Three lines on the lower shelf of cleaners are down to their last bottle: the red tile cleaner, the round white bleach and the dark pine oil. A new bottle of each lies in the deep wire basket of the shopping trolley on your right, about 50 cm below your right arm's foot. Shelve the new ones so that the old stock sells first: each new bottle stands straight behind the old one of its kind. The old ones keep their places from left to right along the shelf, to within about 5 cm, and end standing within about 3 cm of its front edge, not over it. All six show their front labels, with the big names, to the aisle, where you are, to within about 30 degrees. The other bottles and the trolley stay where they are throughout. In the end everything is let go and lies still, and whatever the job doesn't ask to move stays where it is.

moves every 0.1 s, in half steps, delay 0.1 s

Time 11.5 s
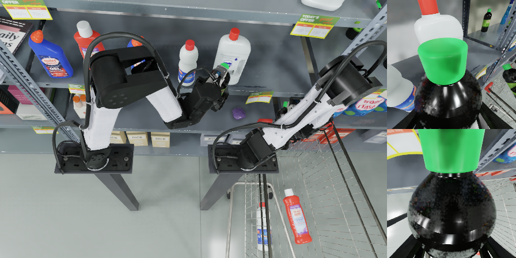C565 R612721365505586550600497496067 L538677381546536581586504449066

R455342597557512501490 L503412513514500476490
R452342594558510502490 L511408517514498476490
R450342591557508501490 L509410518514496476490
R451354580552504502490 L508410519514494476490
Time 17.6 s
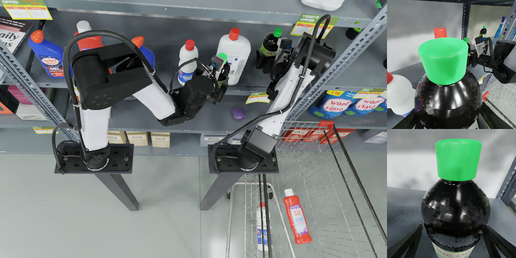C565 R595690433475508596597495526090 L538666383550526582586499448066

hold
hold
hold
hold
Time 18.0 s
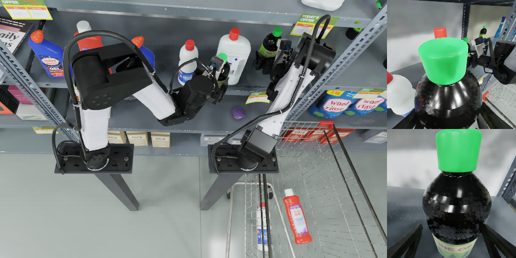C565 R594691432475509596597496526090 L538666383550526582586499448066

hold
R499496493499498498500
R499496483500496497500
R503490462499494493500
R508486445498492488500
R524486417495494484500
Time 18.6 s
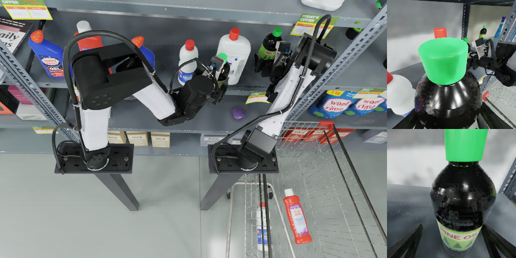C565 R594692428474512596596497526090 L538666383550526582586499448066

R530492400492494481500
R535510383487496480500 L512504503
R537524376484498480500 L525506506
R538538378478500479489 L558512512
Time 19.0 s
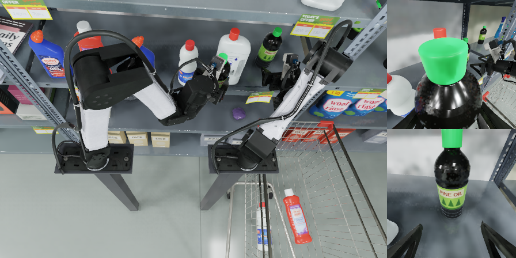C565 R599693414477522595597497524090 L538666383550526582586498448066

R538548381477500477489 L582516517
R540556389476498476494 L614526522497500500490
R542564392474496474500 L630534522
R544572391473496476500 L637538524
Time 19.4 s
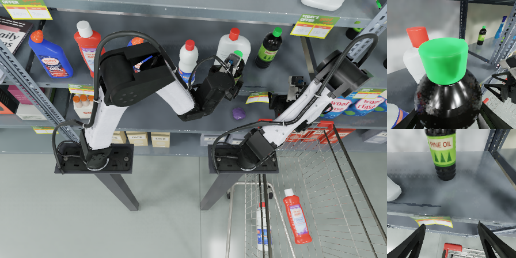C565 R606706389483545587598503518080 L553669389550526583586499449066

R552574392472496474500 L634536527
R559584392466496476500 L618532536499496498490
R556598384459494481500 L609530544500492500490
R548604377458494485500 L596524547502490499490
